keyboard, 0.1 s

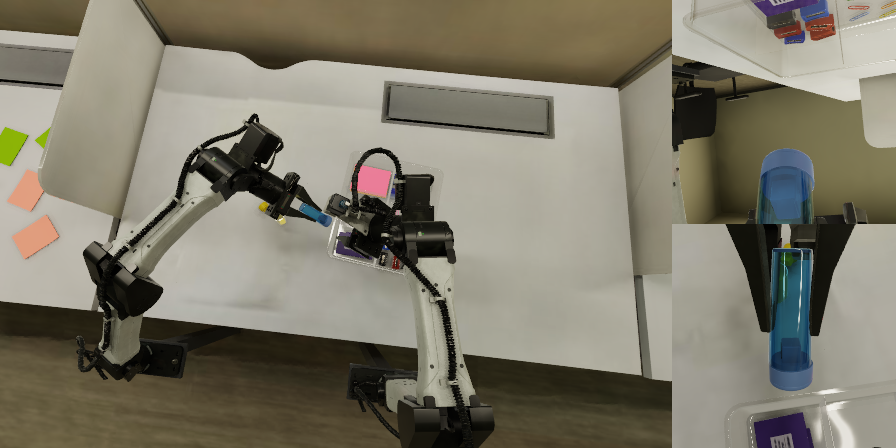R 23 679 146, -63 74 24, 37 1 93, 62. L -49 701 176, 80 47 -38, 48 -11 87, 22. Camera 883, 0 98 21, 100 0 0

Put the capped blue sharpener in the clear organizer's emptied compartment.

R> a7 f5 w5 i1 L> x6
